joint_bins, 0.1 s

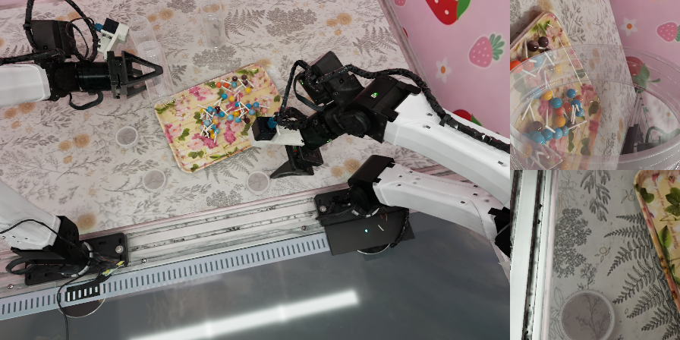R joints 34 46 31 -47 -35 -48, 99 -120 121, -1 69 -72, 100 1 0, 76. L joints -11 100 52 -2 67 -23, 325 85 137, 7 -96 -29, -32 -29 90, 54. Camera -146 -33 710, 35 -8 -93, -20 -98 1

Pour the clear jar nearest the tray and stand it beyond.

128 128 128 128 128 128 205 132 129 123 144 124 147 106
